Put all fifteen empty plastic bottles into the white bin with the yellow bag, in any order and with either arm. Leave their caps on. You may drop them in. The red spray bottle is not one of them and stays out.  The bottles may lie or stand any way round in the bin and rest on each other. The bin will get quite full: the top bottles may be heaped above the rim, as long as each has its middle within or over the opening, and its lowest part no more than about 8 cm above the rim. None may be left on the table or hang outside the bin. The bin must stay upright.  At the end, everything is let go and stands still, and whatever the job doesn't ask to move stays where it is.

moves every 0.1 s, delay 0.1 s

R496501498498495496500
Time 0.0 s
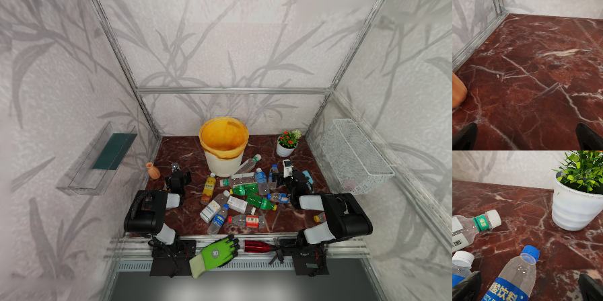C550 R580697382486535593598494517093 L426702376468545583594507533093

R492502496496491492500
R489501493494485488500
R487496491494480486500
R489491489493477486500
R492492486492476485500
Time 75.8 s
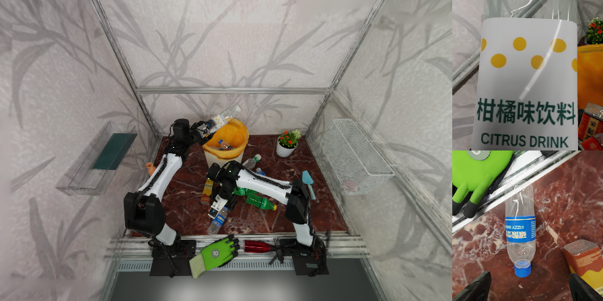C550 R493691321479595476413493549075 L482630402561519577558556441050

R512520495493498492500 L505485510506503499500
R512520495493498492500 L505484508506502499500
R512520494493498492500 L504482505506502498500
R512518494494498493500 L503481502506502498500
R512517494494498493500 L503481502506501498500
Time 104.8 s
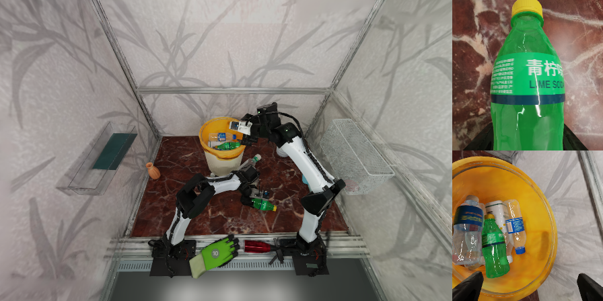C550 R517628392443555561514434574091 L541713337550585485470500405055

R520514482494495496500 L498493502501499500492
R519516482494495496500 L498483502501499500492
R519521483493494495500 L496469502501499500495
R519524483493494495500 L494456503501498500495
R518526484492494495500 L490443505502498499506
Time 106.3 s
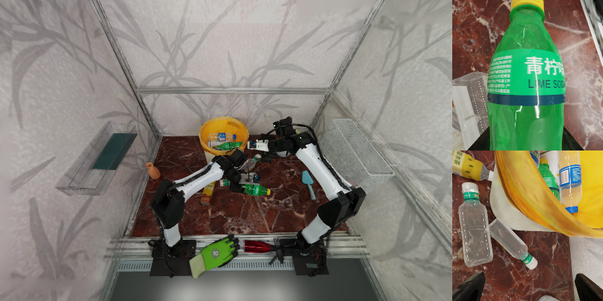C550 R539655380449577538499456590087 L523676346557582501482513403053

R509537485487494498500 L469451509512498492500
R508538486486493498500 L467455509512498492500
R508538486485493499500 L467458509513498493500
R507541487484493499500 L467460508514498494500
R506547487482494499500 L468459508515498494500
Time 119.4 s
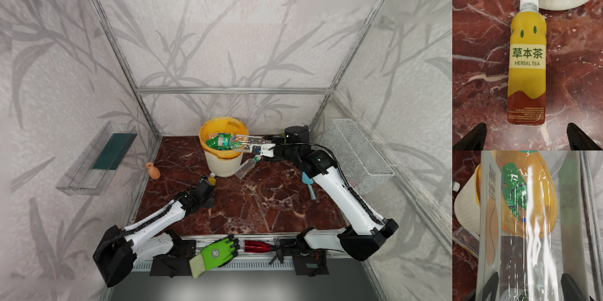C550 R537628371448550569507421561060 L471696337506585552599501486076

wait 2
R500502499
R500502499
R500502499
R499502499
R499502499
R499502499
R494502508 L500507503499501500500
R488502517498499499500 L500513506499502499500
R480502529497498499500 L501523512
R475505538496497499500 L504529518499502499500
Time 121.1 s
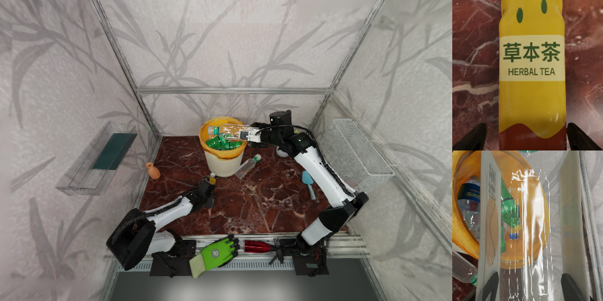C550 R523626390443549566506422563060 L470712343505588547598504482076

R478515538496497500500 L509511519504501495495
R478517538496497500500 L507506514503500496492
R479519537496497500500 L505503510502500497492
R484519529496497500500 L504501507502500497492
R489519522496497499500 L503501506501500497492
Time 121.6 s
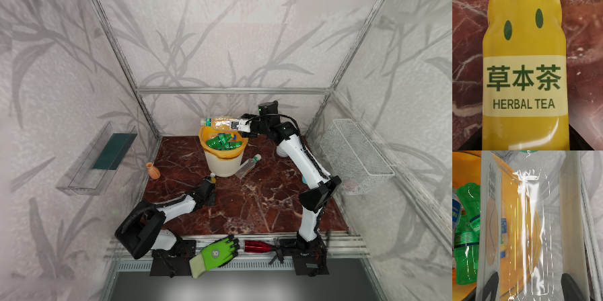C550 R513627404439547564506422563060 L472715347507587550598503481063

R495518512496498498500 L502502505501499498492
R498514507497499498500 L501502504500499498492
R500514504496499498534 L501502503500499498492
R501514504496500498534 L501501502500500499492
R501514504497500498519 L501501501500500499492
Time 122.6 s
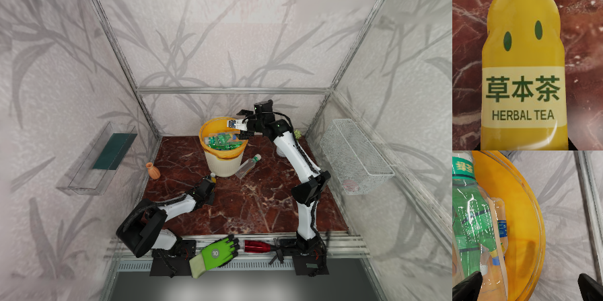C550 R512632407439550561504425566092 L472715348509586551598501482045

R500498498 L498493496
R500498499 L496485493
L493474486499501501500
R500498499 L491463482
R508496499497506504500 L490459479501503500500
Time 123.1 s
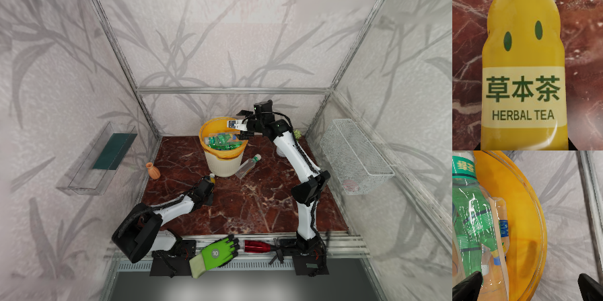C550 R511632407439551561504425566092 L470711345509586550598501482045

R516495498493512507500 L488459477502505500500
R526494496489518510500 L488462475502508502500
R535487494489522512500 L489464476501510503500
R541481490490525513495 L492464479502512504500
R543481488490526513495 L494463482502514504500
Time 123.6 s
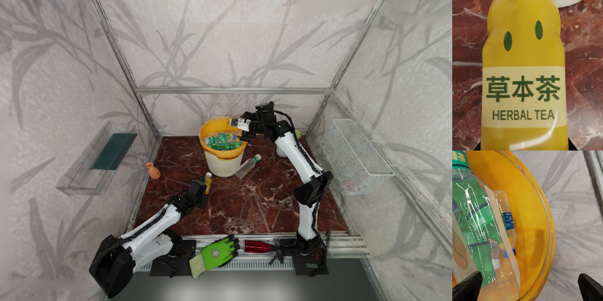C550 R519634406444554563521436574091 L466697337513584553597501474045

R543487488490527513492 L495461485503516504500
R543494488489527512492 L496460487504517505500
R543503489489528512492 L497460489505518505500
R542505489489528512492 L498460491506519506500
R541508489490528512492 L498459494507519506500
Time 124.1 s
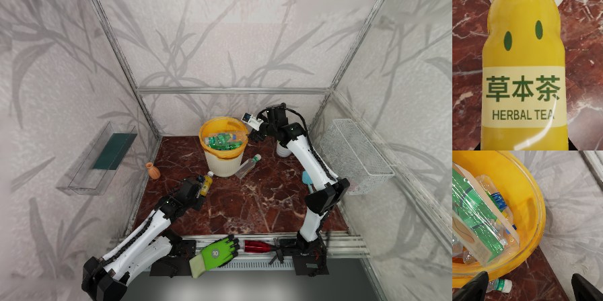C550 R533635401457558569550451572077 L465683334520581554590507457045

R539507491491528512492 L499458496508520506500
R537512492491528512494 L500457498509520507500
R536514493492529512500 L502457500510521507500
R533519494492529511500 L503457502510521507500
R532520495493529511500 L503458504510520507500
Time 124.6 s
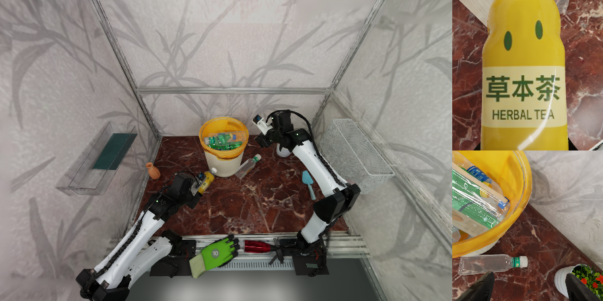C550 R546644397472566570575469559069 L465669335526577558577519440045

R529521498494529512500 L504458507511520508500
R528522500494529512500 L505459508511520508500
R525522502495529512500 L505459510512520508500
R522523503496529511500 L505459511513520508500
R519528505495529511500 L506460513513519508500
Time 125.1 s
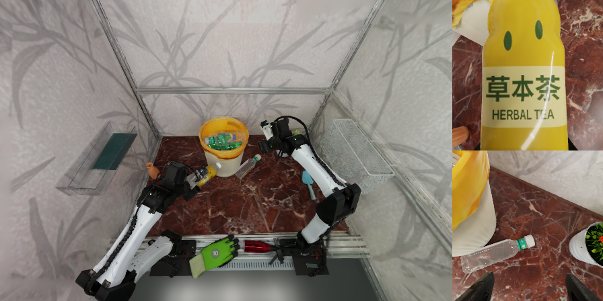C550 R553658394485573566592486536069 L466656340530575560560534428045

R518531506495529511500 L506459514514519508500
R515535509494530511500 L506460516514518507500
R514543511493530510500 L506462517514518507500
R511547512492530509500 L507463517514517507500
R510547512492529509500 L508463518514517507500
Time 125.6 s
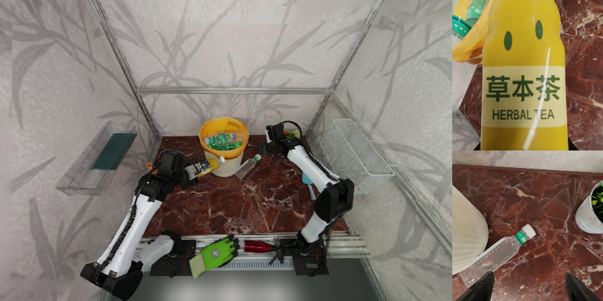C550 R556671395495579561600501506069 L467646348533571563541549423046

R507544512493529509500 L508464519514516506500
R505541512494529510500 L507465519514515506500
R503537513495530510500 L507466519514514505500
R500532513496529510500 L508466519514513504500
R500517512499522507500 L507471513512510502500
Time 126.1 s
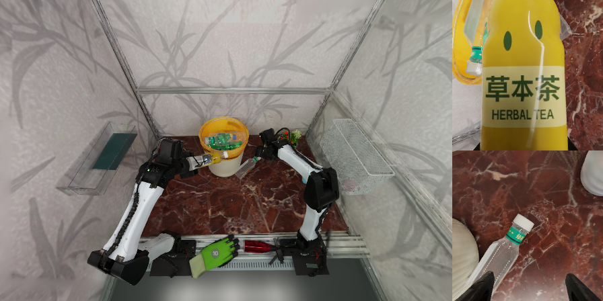C550 R556689398502587550596512474069 L469639356536568564523560423046

R499514509500521507500 L507472512512509502500
R498512508499520507500 L506472512511508501500
R497512507499519506500 L506471512511507500500
R496514506498519506500 L505472512511506500500
R497513502497518506500 L506474510510506499500
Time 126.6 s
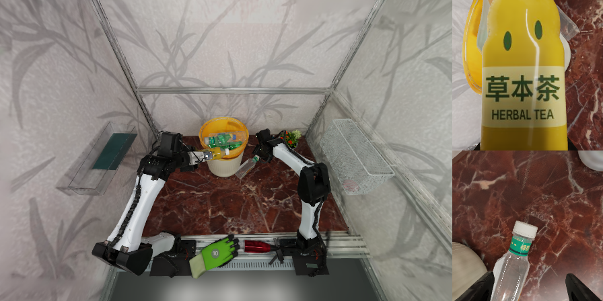C550 R554694401504588547586522453069 L470636361538566565514565425046

R496511501497517506500 L505474510510506499500
R497507499498513504500 L505476508509504498500
R496507499498511504500 L505477506508504498500
R494507499498510504500 L505477505508504498500
R491508500497510504500 L505477505508504498500
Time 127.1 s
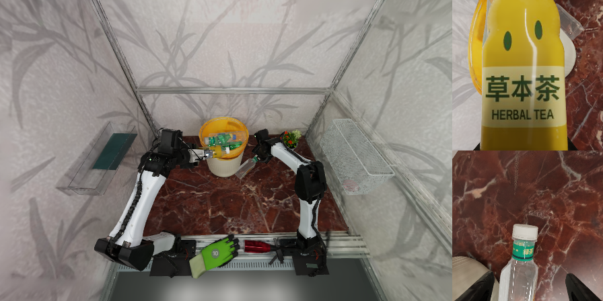C550 R553696403504589546574528439069 L470634363539565565510568427046

R490509499497510504500 L505478505508503498500
R492508497497507502500 L505478504507503497500
R495507495497504500500 L505478503507502497500
R498505496498502499500 L504478502507502496500
R499504497 L504479502507502496500
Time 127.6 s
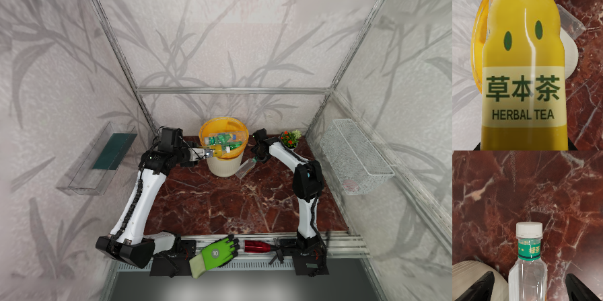C550 R550697403502590544568531433069 L470633364539565566508568428046

R499504497498501498500 L504479502507502497500
R499504497498501497500 L504480501506502497500
R499504497499501497500 L503482501506501497500
R500503498 L503488500504501498500
R502502499 L501495499
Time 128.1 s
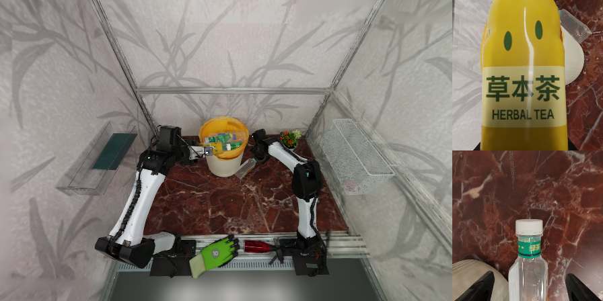C550 R549698403502590543568530433069 L471629365541560568509572431046

R504501499 L500497498
R504501500 L500497498
R503501500 L500497498
R502501500 L500498498
hold
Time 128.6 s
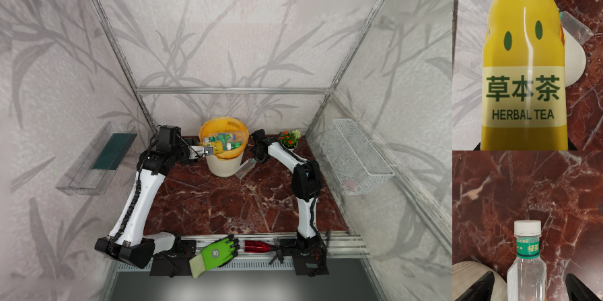C550 R550698403505590544568529432068 L471629365542560568509572431046

hold
hold
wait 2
R499507503499499500500 L501499508
R498513507 L502498516499499499500
R497521512499498500500 L505497527499498499500
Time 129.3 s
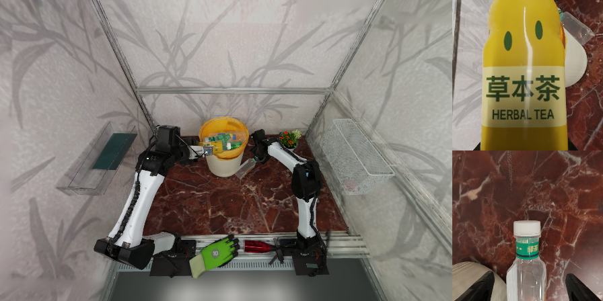C550 R550700402506591542568527432068 L471626365542558570510574433046

R497524518 L508501536497498498500
R496522522502497502500 L510502542497498498500
R496519525504498503500 L510501545498498497500
R497515525505498503500 L511500545499498497500
R498514523504498503500 L511500545500498496500
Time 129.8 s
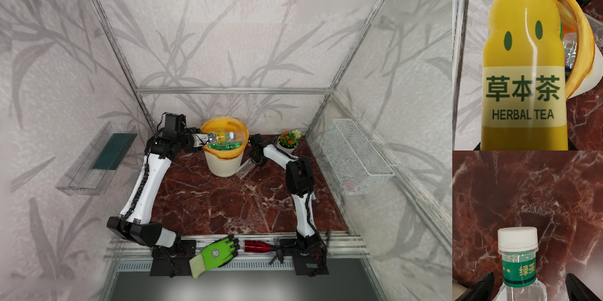C550 R550713406507592539569523431068 L475625380542558570512573432046

R497510520504498504495 L512501546500498496500
R496505518504498504495 L513502546500498496500
R496499515504498504492 L514504546500498496500
R496498512503498503492 L514506546500499496500
R497499509502498503492 L514508544500499496500
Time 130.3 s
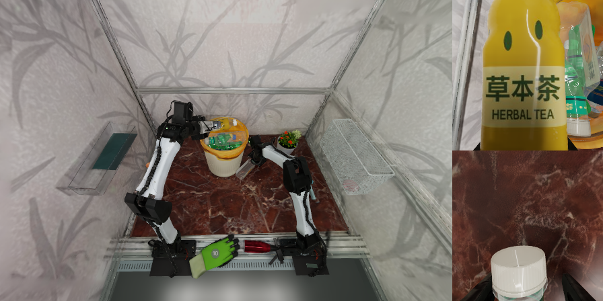C550 R550717409507591540569525432058 L479623398543554572517574435046

R497498508502498503492 L513509542500499496500
R497498508502498503492 L513511537500499497500
R497498507502498503492 L512512533
R498497506502499503492 L510513527
R498497504501499502492 L509513523
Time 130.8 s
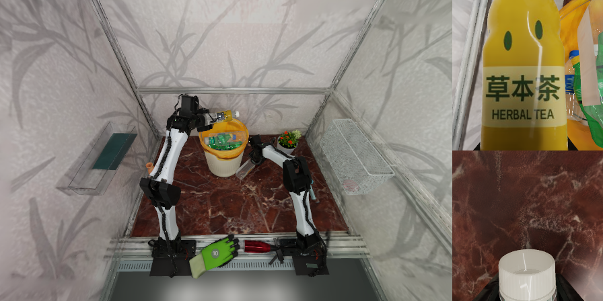C550 R550717411505591541569527433044 L483624412543551574520575437046

R500490500501499501492 L507514514
R502482497501500500492 L505513507
R507471490501501500492 L504514503497500500538
R511459485501501500492 L504513502497500500538
R514447480502497496495 L504513502497500500522
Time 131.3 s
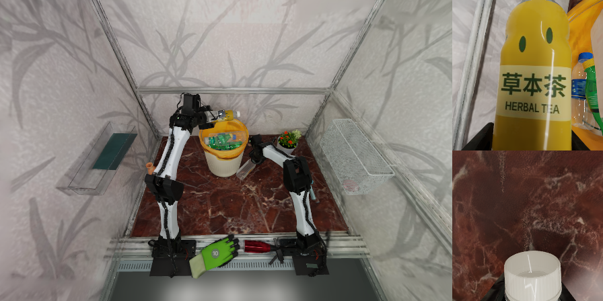C550 R550716410504591541569527433037 L483624415544550575521576438082

R516439477504492491495 L504512502497500500500
R515439476506486486506 L503511501
R516443475507484482500 L502509502
R515447475508482479500 L500506499
R513448477509482478500 L498500496499499499500
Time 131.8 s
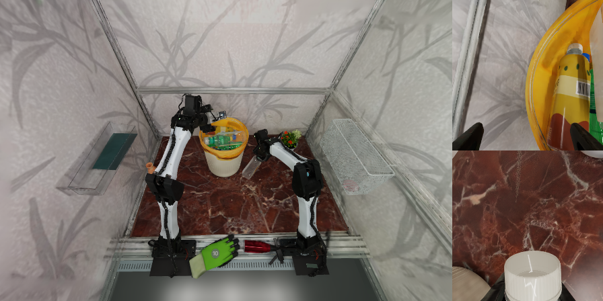C550 R556697406507587548581523446037 L484627415544551574521574436082

R508446478510481478500 L496498491498498498500
R506445480512481478500 L494492486498497497500
R505446481513481479500 L491483480499495496500
R504446482514482479500 L489475475500494495500
R502446485515482479500 L487475472500493495500
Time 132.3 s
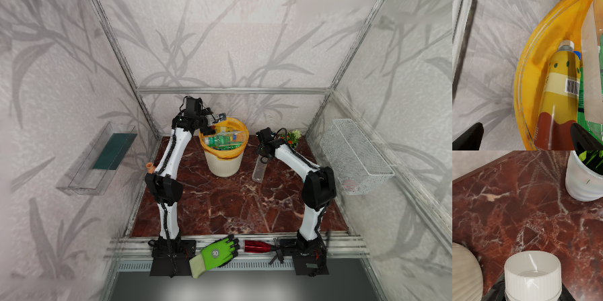C550 R558681399512579560595507471037 L483630413543555572525569432082

R499446486516482480500 L486478472499493495500
R497447486516482480500 L485485471497492494500
R495447485517483480500 L485488472496491494500
R492448485517483480500 L483491471495491494500
R491449485517483481500 L483490471496490494500
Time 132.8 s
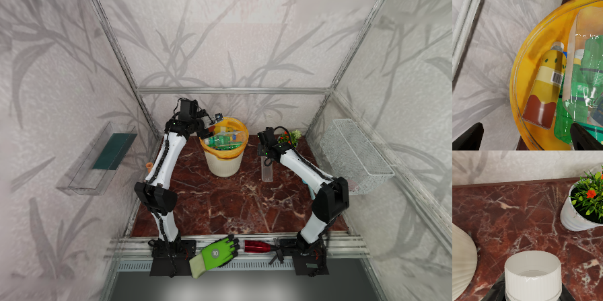C550 R555666395511566574599488496037 L480627403541555573535564432082

R489450486518484481500 L482492469495490494500
R487451485518484482500 L481494468495489493500
R483452485518484482500 L480495468495488493500
R481452484518484483500 L481497467494488493500
R480453484518484483500 L481497469495488493500
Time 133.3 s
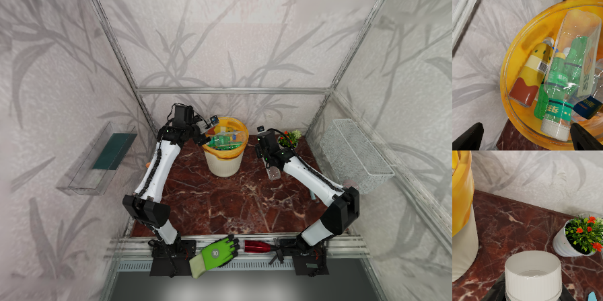C550 R547651391503551586591463519037 L475626390538557573549555432082

R479454483518484483500 L481499470494488493500
R477455483519484484500 L481502469494488493500
R475456483519484484500 L481503470494488494500
R473457482519484485500 L480505471494488494500
R471458482518485485500 L481505472494488494500
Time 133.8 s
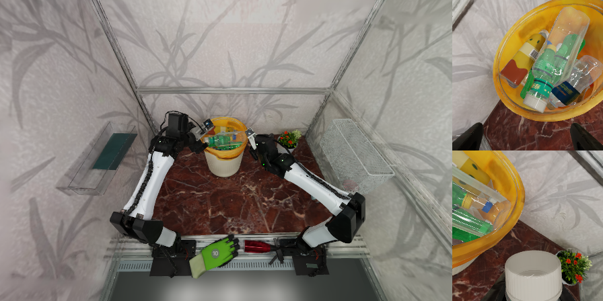C550 R537642387492539592575442531037 L471627381535558574561546436082

R471460482518485486500 L481506473494488494500
R471461482518485486500 L481508473494488494500
R471461482519485486500 L482508474494488494500
R470463481518484486500 L482508476494488494500
R469466481518483486500 L483507478495489495500
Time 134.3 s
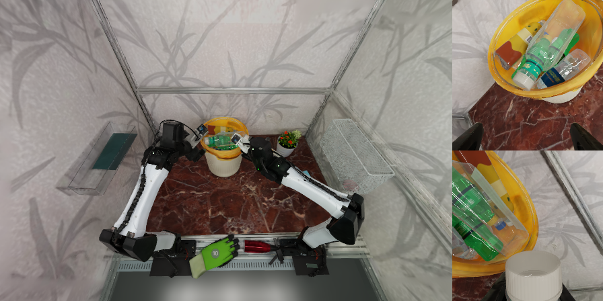C550 R523633383479528594551422535037 L467629371531559575572537441082

R470469481517483487500 L483509480495490496500
R479474485514487492500 L486507485496492497500
R480477486513488492500 L487507487496492498500
R481480486512488492500 L488506488496493498500
R482482486512489493500 L488507488496494499500
